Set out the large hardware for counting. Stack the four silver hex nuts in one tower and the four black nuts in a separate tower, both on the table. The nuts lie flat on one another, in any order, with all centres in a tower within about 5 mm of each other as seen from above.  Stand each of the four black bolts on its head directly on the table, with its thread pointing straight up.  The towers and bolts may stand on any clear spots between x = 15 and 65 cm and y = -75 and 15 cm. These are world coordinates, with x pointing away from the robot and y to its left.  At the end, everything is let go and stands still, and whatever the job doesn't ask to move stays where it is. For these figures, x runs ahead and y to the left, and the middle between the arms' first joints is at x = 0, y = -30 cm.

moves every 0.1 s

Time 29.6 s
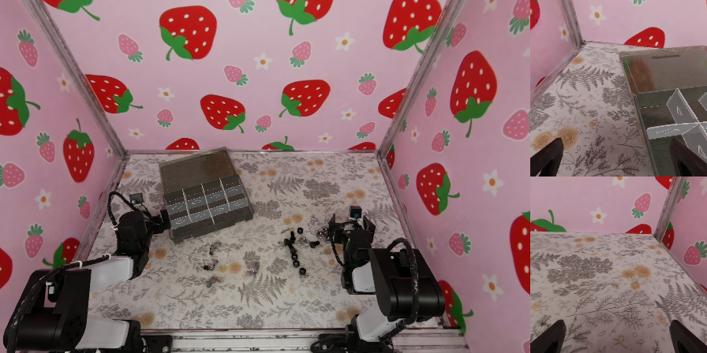C550 R571701374517526595598491485095 L403696378478538590597502523095

R498513495491501500460
R496526490481501501460
R489527484471502501460
R482523482466502502470
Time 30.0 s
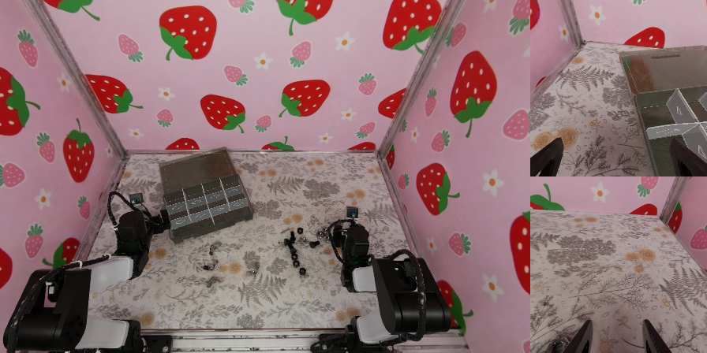C550 R569706372517539591598489486046 L403696378478538590597502523095

R474516479460501504480
R471519473453502504494
R467519468446502505500
R464517463442502505500
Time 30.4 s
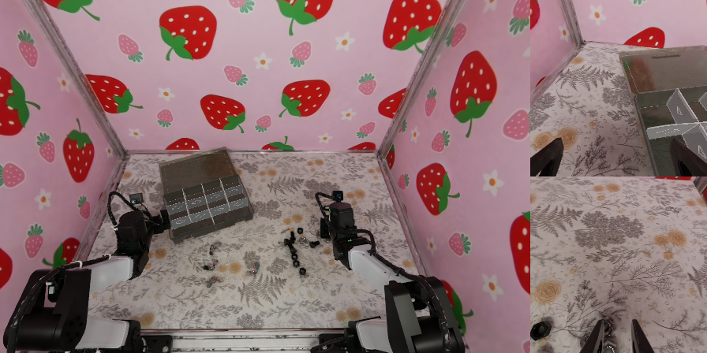C550 R555702372509570571600492495026 L403696378478538590597502523095

R462516462440503504500
R460516459438502504500
R459515458440501504500
R461511459442501504500
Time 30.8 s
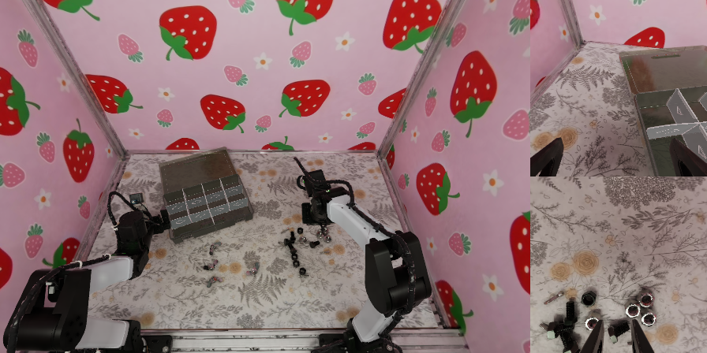C550 R540703371504596528600496499026 L403696378478538590597502523095

R464509463447501502500
R466507467451500501500
R471509471459500500500
R476509475465499500500
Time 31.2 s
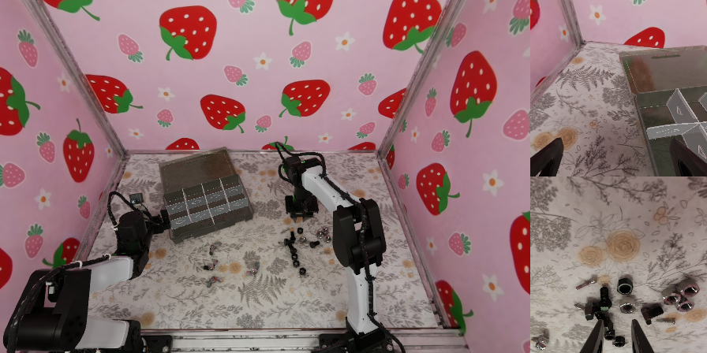C550 R527707370501600490600499502026 L403696378478538590597502523095

R485509478475500499500
R491509483483500499500
R497508484489500499500
R499508488492500499500
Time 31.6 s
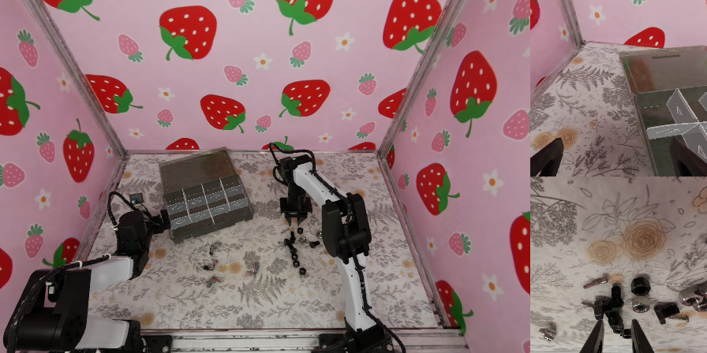C550 R524710369500598478600500502026 L403696378478538590597502523095

R500509489494500499500
R500510489494500498500
R501511489493500498500
R501510488493500498500
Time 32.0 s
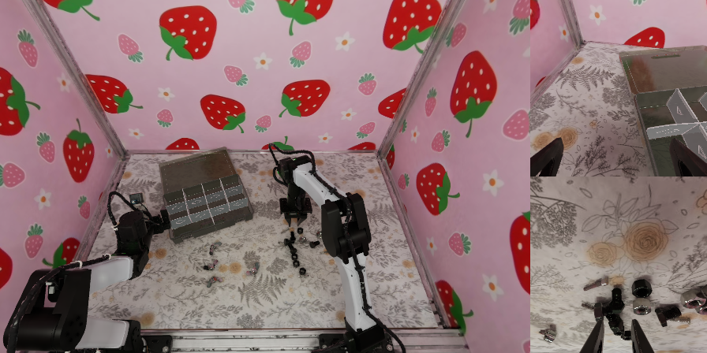C550 R524711369500598478600500502026 L403696378478538590597502523095

R501509488493500498500
R501507488494500498500
R501506488494500498500
R501506488494500498500
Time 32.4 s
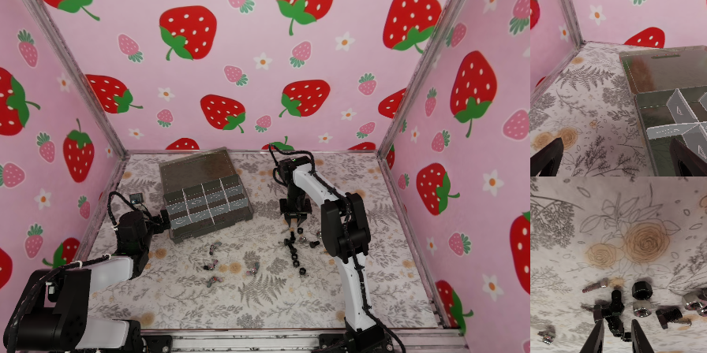C550 R524712369500597478600500502026 L403696378478538590597502523095

R501505488494500498500
R501505488494500498500
R501505488494500498500
R501505488494500498500
R501504489494500498500
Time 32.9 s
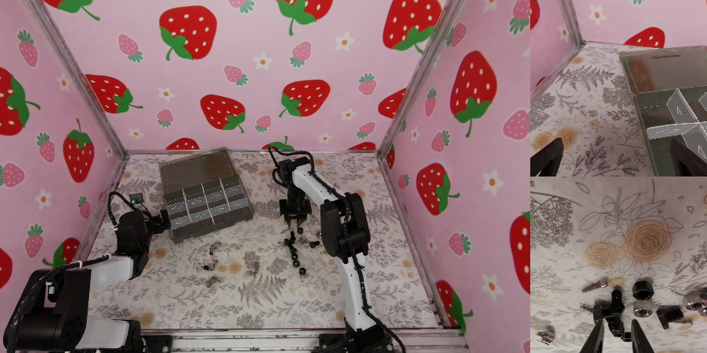C550 R524712368501597477600500502026 L403696378478538590597502523095

R501503491495500499500
R501502493496500499500
R501501495
R501500496
R501500496
R501500496
R501500497
R501500497
R501500497
R501500497
R501500497
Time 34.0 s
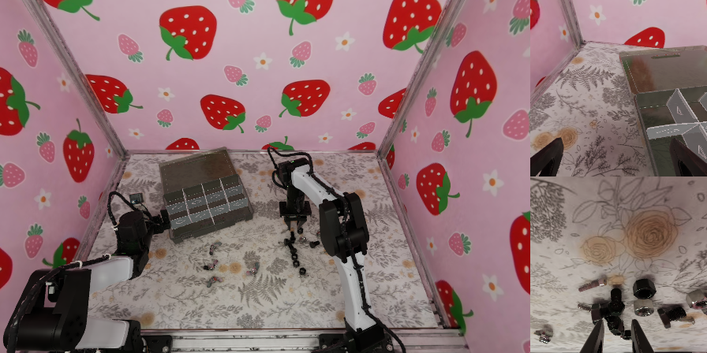C550 R524713366502597474600499502026 L403696378478538590597502523095

R501500498
R501499498
R501499498
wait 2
R499502498
R497505498499499500500
R496507498
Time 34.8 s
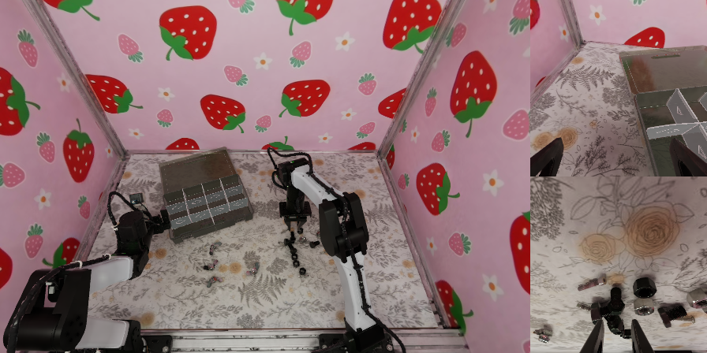C550 R524713366502596473600499503026 L403696378478538590597502523095

R496509499
R497510500
R498509502
R499510502
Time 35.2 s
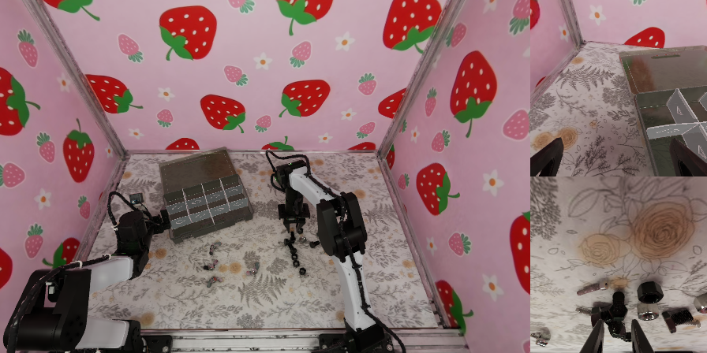C550 R524716365502596471600499503026 L403696378478538590597502523095

R499511503
R499510502
R498510503
R499510503
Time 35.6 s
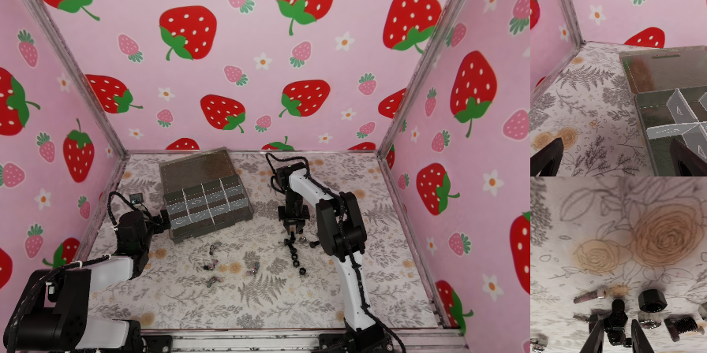C550 R524718364502596471600498503026 L403696378478538590597502523095

R498509503
R498509503
R498509503
R499508503
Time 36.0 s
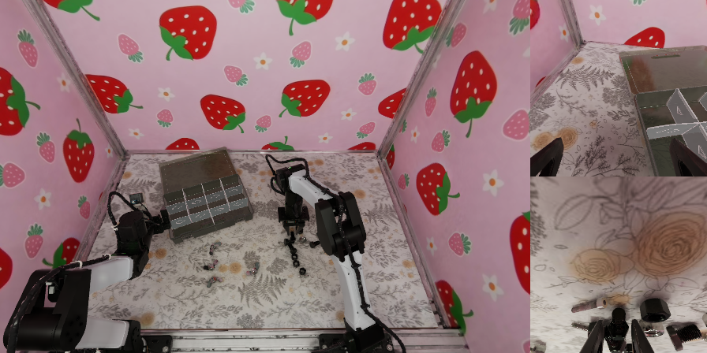C550 R524720365502596471600499503026 L403696378478538590597502523095

R499507502
R499506503
R499506503
R499505503
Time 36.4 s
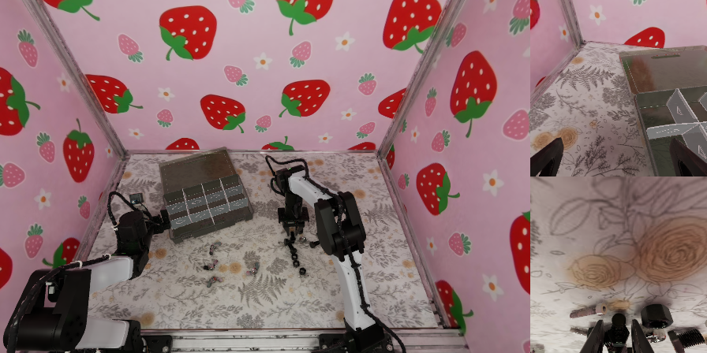C550 R523721365502596472600499503026 L403696378478538590597502523095

R499504502
R499503502
R499503502
R499502502
R499503502
R499503502
R499502502
R499502502
R499503502
R499502502
R499502502
R499503502
R499503502
R499502502
R499502502
R499502502
R499502502
R499502502
R499502501
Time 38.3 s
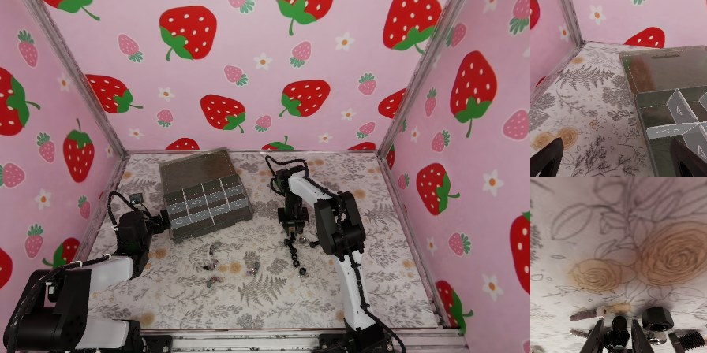C550 R523721365502596472600499503026 L403696378478538590597502523095

R499502501
hold
hold
hold
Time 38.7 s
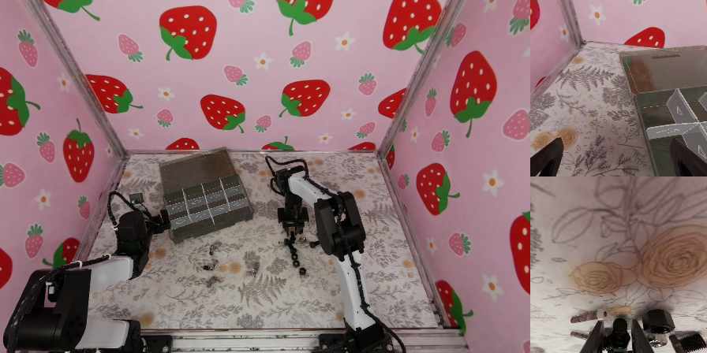C550 R523722365502596472600499503026 L403696378478538590597502523095

R500501500500499500480
R500501500500499500480
R500500500500499500491
hold
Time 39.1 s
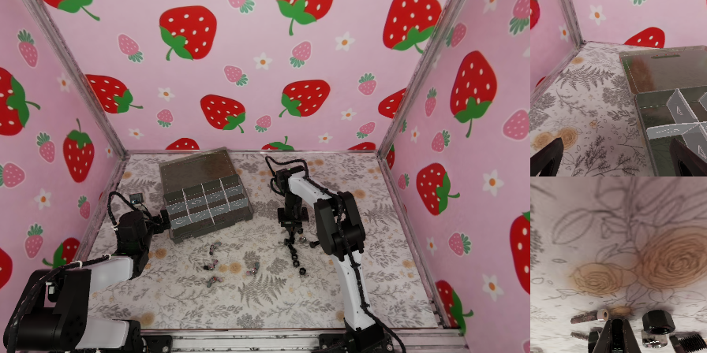C550 R523722365502596472600499503011 L403696378478538590597502523095

hold
hold
R498491504503499501490
R497482508506500502490
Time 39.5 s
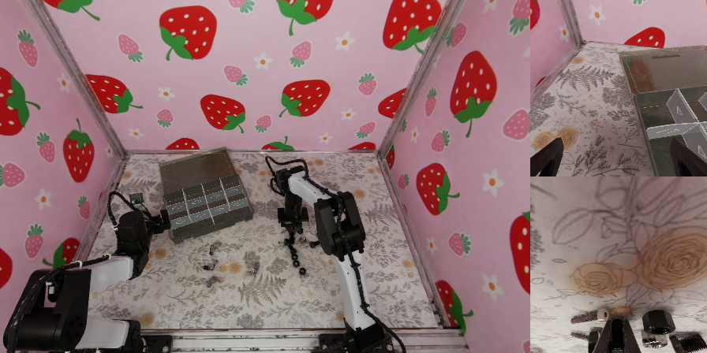C550 R523722365502596472600499503011 L403696378478538590597502523095

R498477509505500502490
R499473509505500502490
R500460507504499501490
R502451502
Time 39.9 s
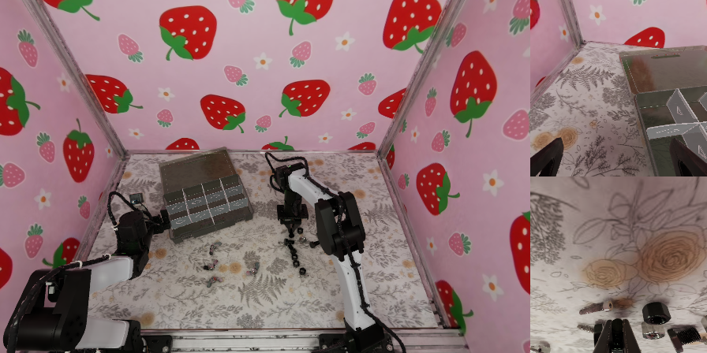C550 R522719367501597474600500503011 L403696378478538590597502523095

R503446504505499500490
R504446507509498501490
R504452520519496502490
R502458532528493503490
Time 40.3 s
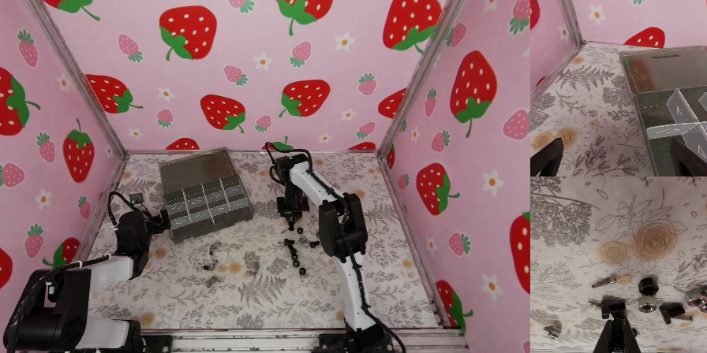C550 R522708370500598481600501505011 L403696378478538590597502523095

R502464546538491504490
R502470555545489505490
R501470563551486508490
R500465571556485510490
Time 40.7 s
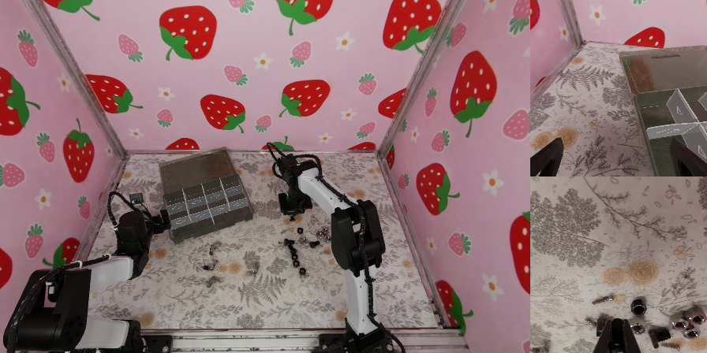C550 R523706376497600507599502514011 L403696378478538590597502523095

R498457577561483514490
R500450581565482516490
R500450578565481517490
R498449575565480519490
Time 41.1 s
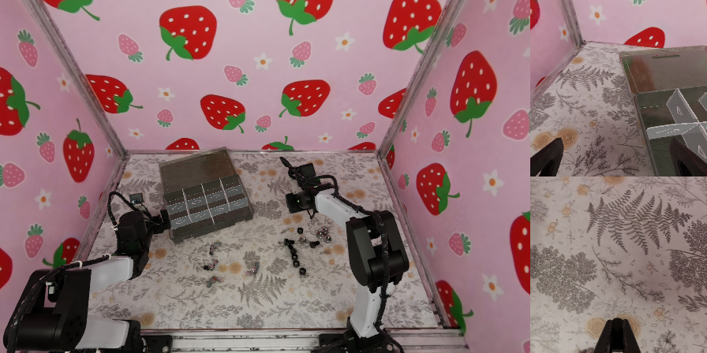C550 R525708390481587546595504531011 L403696378478538590597502523095

R497454568562479519490
R497457561559480519490
R499470553552482517490
R500483543544484515490
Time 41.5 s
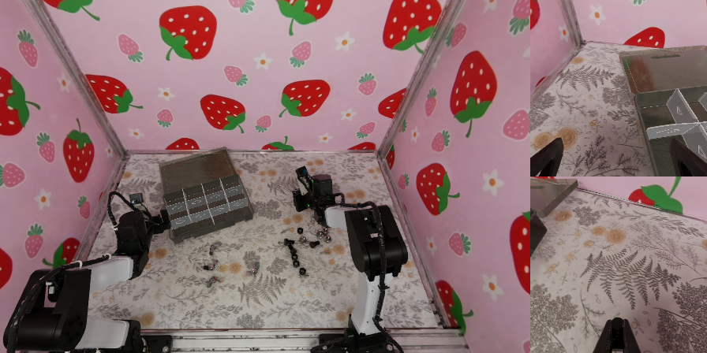C550 R527712406458555572588505547011 L403696378478538590597502523095

R501487533535488512490
R501484526529491510490
R500477519522494507490
R501483512514497504490
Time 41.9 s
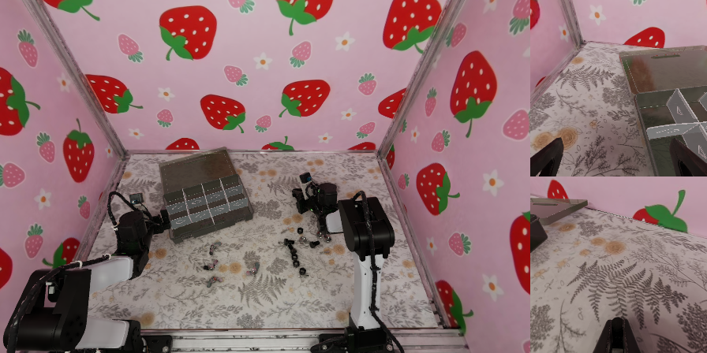C550 R527716411448538577584504555011 L403696378478538590597502523095

R502486509510499502490
R503488509509500501490
R504491508508500501490
R504493508507500501490
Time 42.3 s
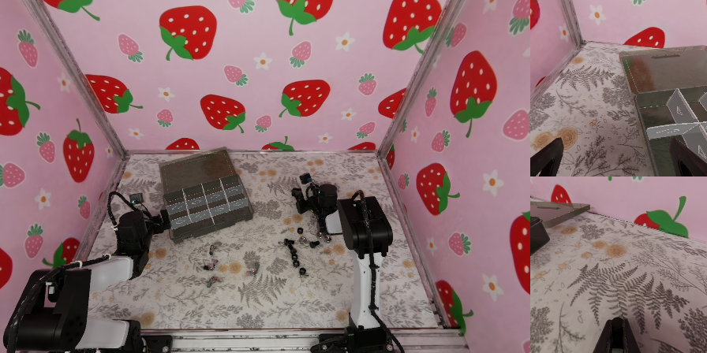C550 R527716412447534577583503556011 L403696378478538590597502523095

R505496507506501501490
R505498507505501501490
R505501506504501500490
R506503505503501500490
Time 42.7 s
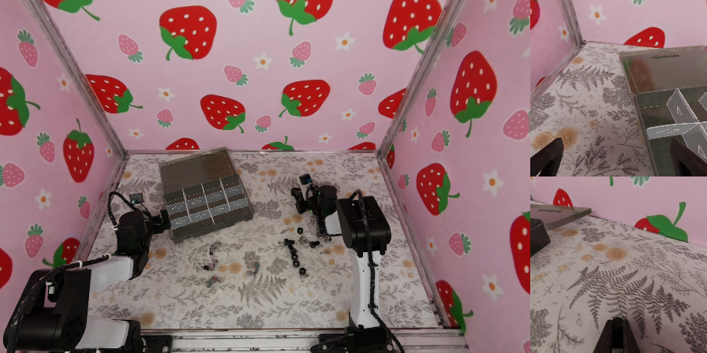C550 R526716412446531578582502557011 L403696378478538590597502523095

R506505505
R506508504
R507508504
R507508503
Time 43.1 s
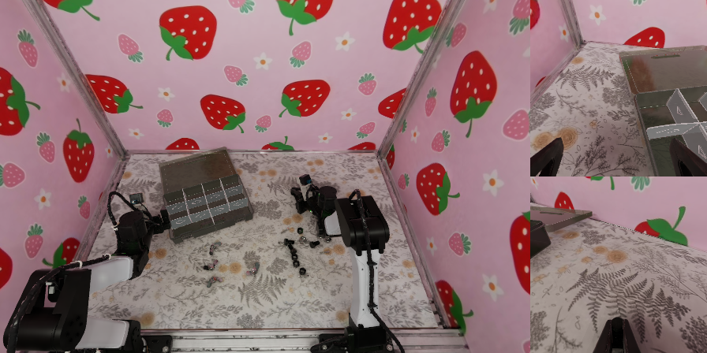C550 R526716413445529579582500557011 L403696378478538590597502523095

R507508503
R507508502498502500490
R507508502498502500490
R507508502498502499490
R508508502498502499490
R508508502498502499490
R507508502498502499490
R507508502498503500490
R508508502498503500490
R508508502498502499490
R507508502498502499490
R508508502498502499490
R508508502498502499490
R508508502498502500490
R507508502498502500490
R507508502498502500490
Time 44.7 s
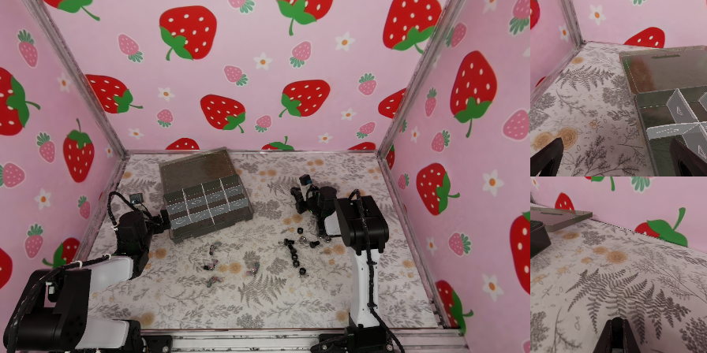C550 R526716413445528579582500557011 L403696378478538590597502523095

R508508502498503499490
R507508502497502499490
R508508502497502499490
R508508502498503499490
R508508502497503499490
R508508502497503499490
R507508502497502499490
R507504502497502499525
R507500502497502499525
R507489504500503500519
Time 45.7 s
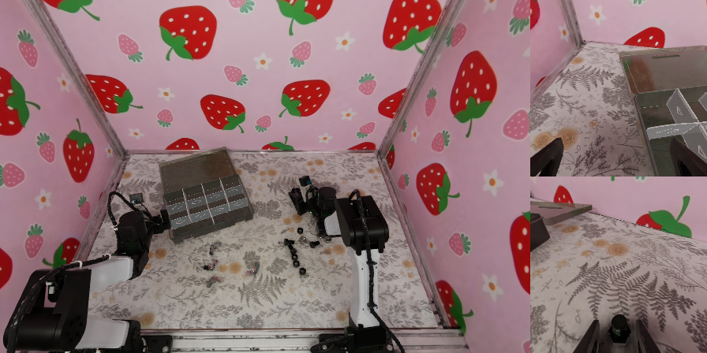C550 R526719412445533577582503557034 L403696378478538590597502523095

R507471508507503500500
R507465508508503500500
R507463508507503500500
R509456506505504499500
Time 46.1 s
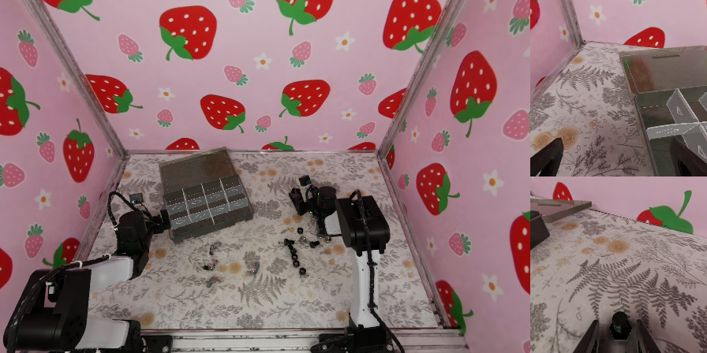C550 R526719411445534576582503557034 L403696378478538590597502523095

R510452505504506498500
R515458499499513495500
R519468494494519492500
R523482484487524488500
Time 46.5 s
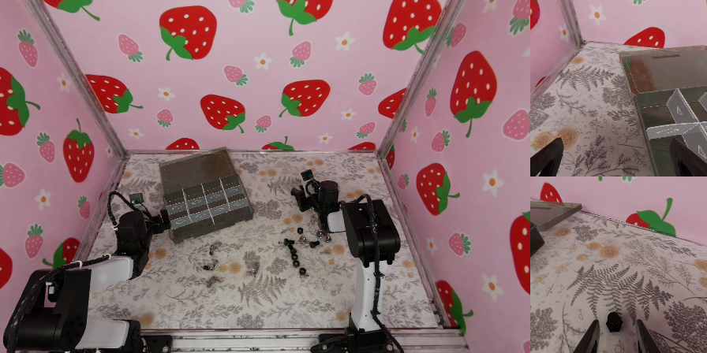C550 R530711410455542579588502548034 L403696378478538590597502523095

R522491477482528487500
R525494468478531486500
R528496462474535486500
R530495456470538487500
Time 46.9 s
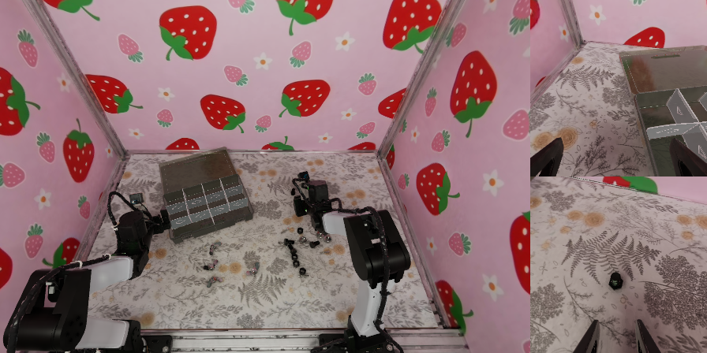C550 R532713398481567572597499526034 L403696378478538590597502523095

R530492453468540489500
R528484454468542494500
R526480451467544498500
R523479449467546504500
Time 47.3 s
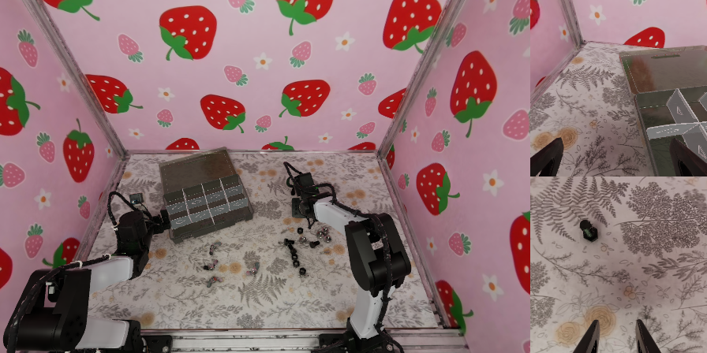C550 R536711386506588547600497492034 L403696378478538590597502523095

R520482448466547507500
R517490449466547512500
R513497449466546516500
R511497452469545520500
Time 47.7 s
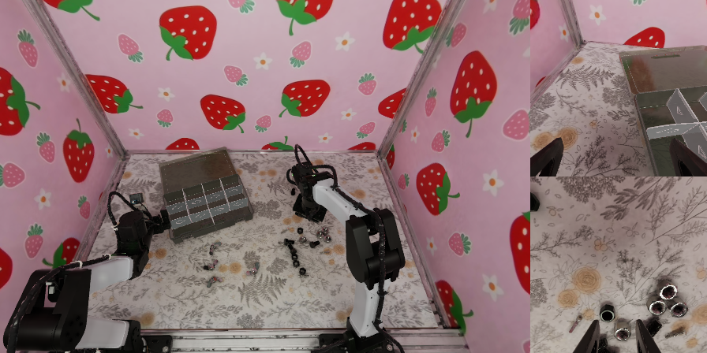C550 R538708373508599513588499452034 L403696378478538590597502523095

R509493459473544522500
R506491466478540523500
R504491472482536523500
R503493477486531521500
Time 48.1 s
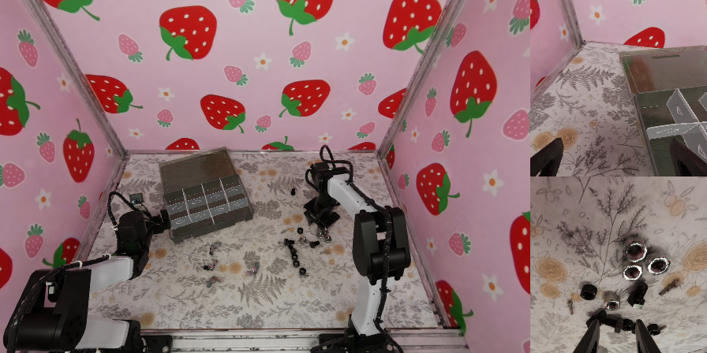C550 R542708364487599491562501422034 L403696378478538590597502523095

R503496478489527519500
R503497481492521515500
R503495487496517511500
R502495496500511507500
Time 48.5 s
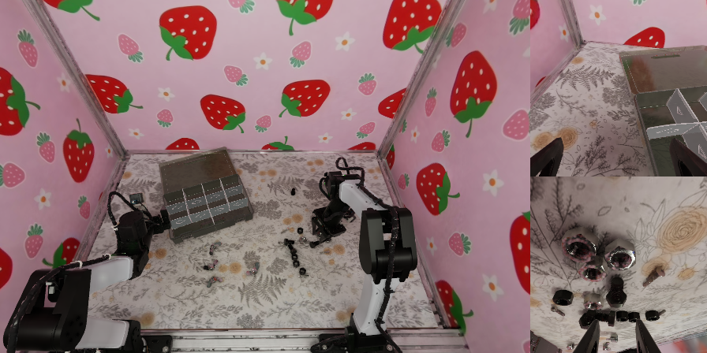C550 R543711357472594482544496410034 L403696378478538590597502523095

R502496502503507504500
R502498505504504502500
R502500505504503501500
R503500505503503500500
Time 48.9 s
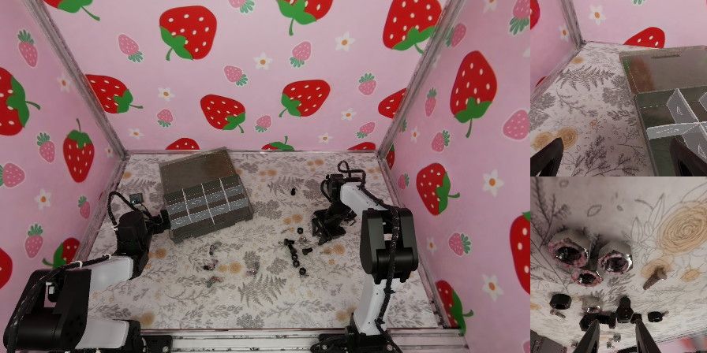C550 R543713357469593482542497409034 L403696378478538590597502523095

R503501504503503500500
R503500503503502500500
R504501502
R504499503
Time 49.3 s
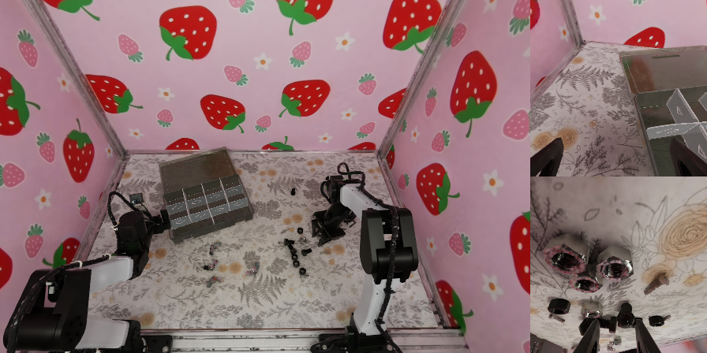C550 R543714357469594483541497409034 L403696378478538590597502523095

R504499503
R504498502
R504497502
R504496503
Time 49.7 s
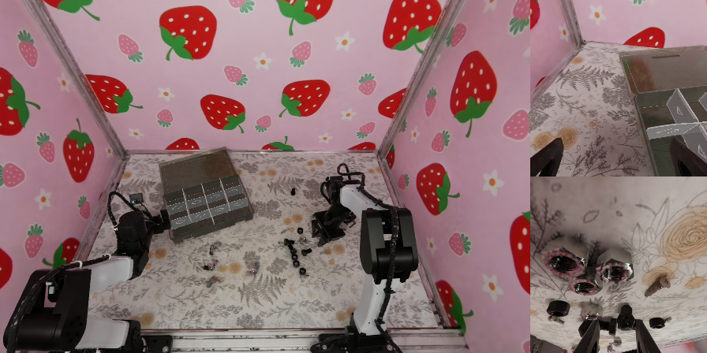C550 R543715357469594483541497409034 L403696378478538590597502523095

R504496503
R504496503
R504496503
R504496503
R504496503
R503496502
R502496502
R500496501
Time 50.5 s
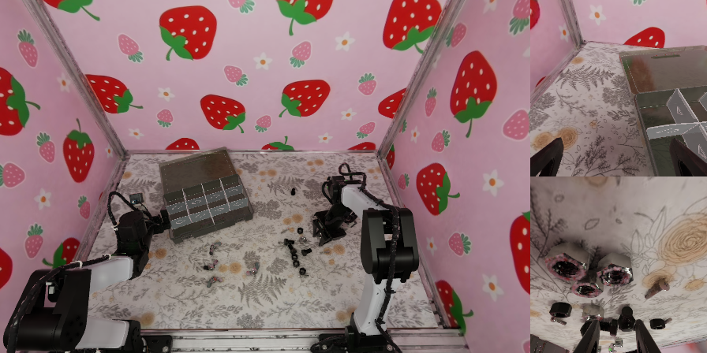C550 R544715357469594484540498408034 L403696378478538590597502523095

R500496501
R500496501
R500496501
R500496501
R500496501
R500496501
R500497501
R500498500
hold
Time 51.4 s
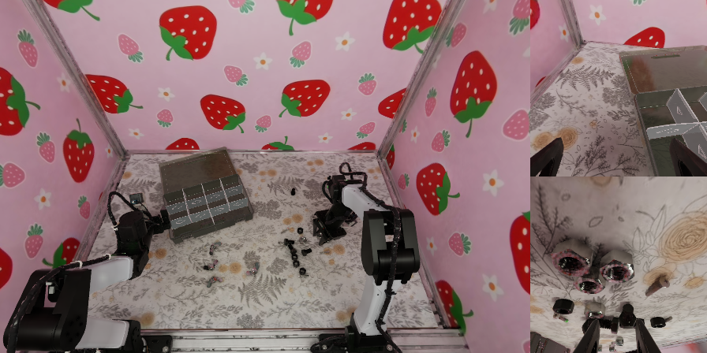C550 R544714357469594485540499408034 L403696378478538590597502523095

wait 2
R498497497499500499500
R497493494499500498500
R492488490500500496500
R488484486501499494500
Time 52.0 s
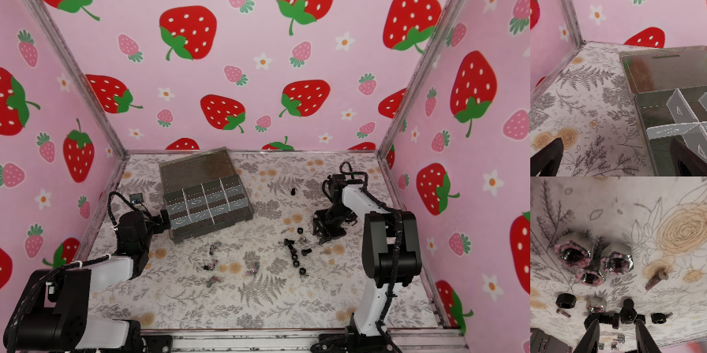C550 R542712357469594487539500408034 L403696378478538590597502523095

R484486483501499493500
R484492483501499493500
R490502487500500494500
R495510492500501495500
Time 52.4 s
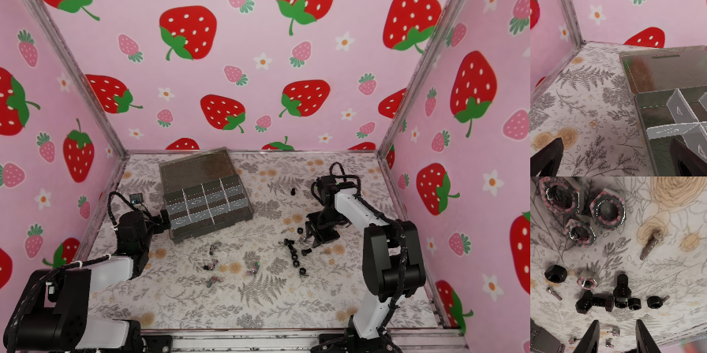C550 R537708352473595488541501409034 L403696378478538590597502523095

R499515498500501496500
R500517500500501497500
R501514501500500497500
R501514500500499497500
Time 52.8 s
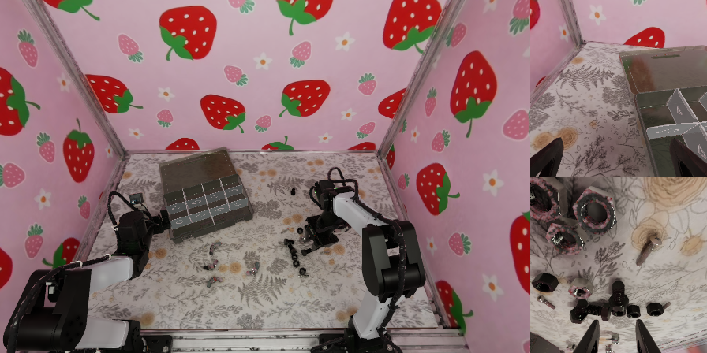C550 R537711351473596489539500408034 L403696378478538590597502523095

R501511500499499497500
R501509500499499497500
R501507500499499497500
R501507500499498497500
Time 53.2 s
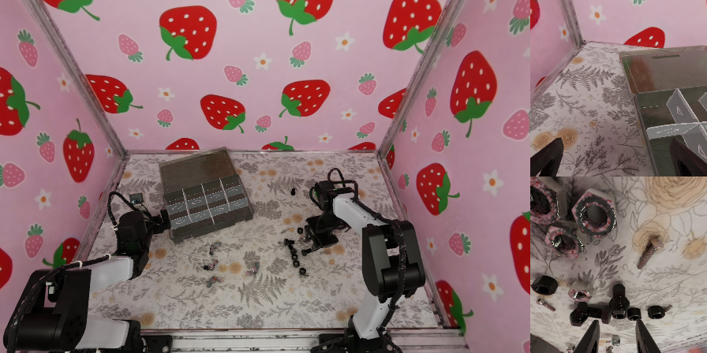C550 R537712351473596489539501408034 L403696378478538590597502523095

R501507500499498497500
R501507499499498497500
R500507499498498497500
R500507499498498497500
R501507499498498497500
R501507499498499497500
R501507499498499497500
R501507499498499497500
R501507499498498497500
R501507499498498497500
R501507499498499498500
R501507500
